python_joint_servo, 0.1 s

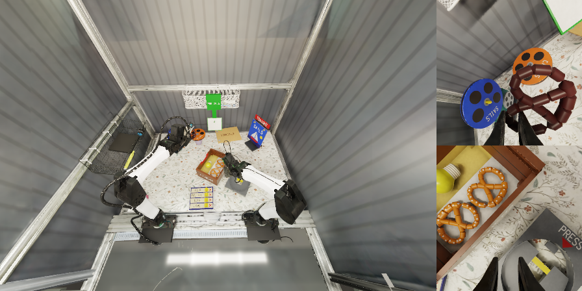R joints 37 79 52 -36 11 21, 277 -133 117, 47 12 -88, 24 -97 -1, 23. L joints -24 95 85 -23 -19 27, 471 158 281, 86 -2 -51, -34 -77 -54, 14. Camera -135 -67 901, 63 1 -78, -2 -100 -2
right.servo_j([0.638, 1.382, 0.905, -0.621, 0.200, 0.359])
right.gripper.move(0.023)
left.servo_j([-0.417, 1.652, 1.475, -0.395, -0.334, 0.468])
left.gripper.move(0.014)

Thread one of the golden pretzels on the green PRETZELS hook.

right.servo_j([0.671, 1.463, 1.007, -0.639, 0.280, 0.552])
right.gripper.move(0.022)
left.servo_j([-0.371, 1.542, 1.405, -0.364, -0.345, 0.463])
left.gripper.move(0.000)
